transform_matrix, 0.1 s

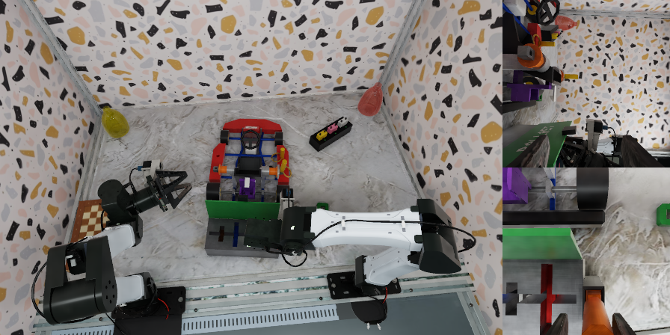R 133 -84 123, 46 -5 -88, -12 -99 0, 36. L 273 177 192, 40 -92 0, 3 1 100, 58. Camera -157 17 910, 54 -3 -84, -8 -100 -2
right matrix: 0.877 -0.120 0.465 0.133 -0.108 -0.993 -0.053 -0.084 0.468 -0.004 -0.884 0.123; gripper: 0.036
left matrix: 0.915 0.034 0.402 0.273 0.402 0.014 -0.915 0.177 -0.037 0.999 -0.001 0.192; gripper: 0.058

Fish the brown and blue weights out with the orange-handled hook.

right matrix: 0.880 -0.128 0.458 0.133 -0.107 -0.992 -0.072 -0.088 0.463 0.014 -0.886 0.116; gripper: 0.017
left matrix: 0.915 0.035 0.402 0.273 0.402 0.014 -0.916 0.176 -0.037 0.999 -0.002 0.192; gripper: 0.059
